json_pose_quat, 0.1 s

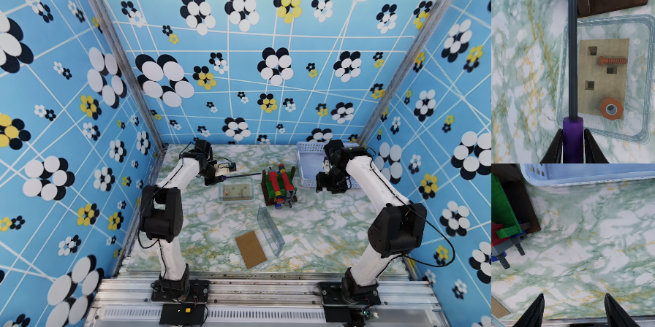R 337 -253 167, 8 2 -100, -9 -100 -2, 60. L 429 186 123, 30 -40 -87, -95 -15 -26, 18. Camera -124 65 896, 64 1 -77, 1 -100 0
{"right": {"position": [0.337, -0.253, 0.167], "rotation": [0.010, -0.998, 0.043, -0.041], "gripper": 0.060}, "left": {"position": [0.429, 0.186, 0.123], "rotation": [0.050, 0.713, -0.652, 0.255], "gripper": 0.018}}

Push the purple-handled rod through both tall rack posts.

{"right": {"rotation": [0.009, -0.998, 0.043, -0.041]}, "left": {"position": [0.431, 0.182, 0.122], "rotation": [0.045, 0.721, -0.646, 0.247], "gripper": 0.000}}
